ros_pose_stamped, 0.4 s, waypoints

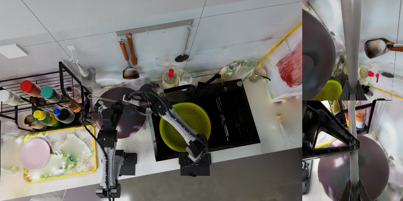R 288 148 262, 8 77 -63, 99 -15 -5, 12. L 293 210 280, 84 -13 -52, 47 -31 83, 11. Camera -4 11 1423, 26 2 -97, 0 -100 -2
right_pose: {position: {x: 0.2879, y: 0.1481, z: 0.2617}, orientation: {x: -0.691, y: -0.582, z: -0.310, w: 0.297}}
right_gripper: {position: 0.0119}
left_pose: {position: {x: 0.2926, y: 0.2101, z: 0.2802}, orientation: {x: 0.725, y: 0.485, z: 0.359, w: 0.331}}
left_gripper: {position: 0.0109}

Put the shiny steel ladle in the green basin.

right_pose: {position: {x: 0.2845, y: 0.1489, z: 0.2618}, orientation: {x: -0.686, y: -0.587, z: -0.306, w: 0.302}}
right_gripper: {position: 0.0424}
left_pose: {position: {x: 0.2922, y: 0.2115, z: 0.2778}, orientation: {x: 0.728, y: 0.484, z: 0.360, w: 0.325}}
left_gripper: {position: 0.0000}
